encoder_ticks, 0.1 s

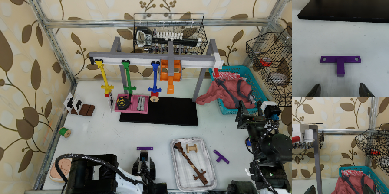R joints -4 24 30 5 0 0, 260 -325 364, 98 -7 18, -7 -100 0, 60. L joints -86 101 33 -17 -64 -82, 168 74 41, 90 0 -44, 0 -100 -1, 50. Camera -115 49 881, 62 2 -78, 0 -100 -2
2007,2326,2385,2111,2050,2043,60,1069,3198,2429,1859,1315,1111,50

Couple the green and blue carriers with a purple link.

2007,2326,2385,2111,2050,2043,60,1092,3211,2419,1921,1320,1155,50
